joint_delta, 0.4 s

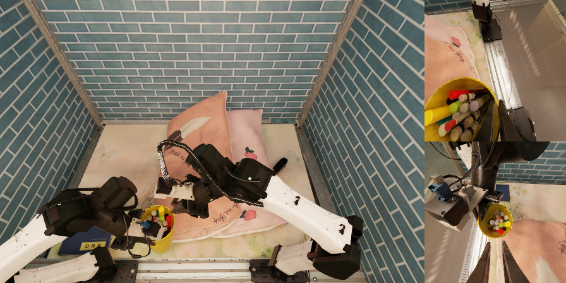R joints 61 80 95 -63 -26 -24, 104 33 338, -8 74 -67, 99 10 -2, 20. L joints -52 53 66 -77 32 45, 42 106 249, -18 -61 -77, -97 25 3, 8. Camera -118 -61 883, 64 -1 -77, -1 -100 0

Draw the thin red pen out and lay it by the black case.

R514517475534519520499 L492513519528524547492
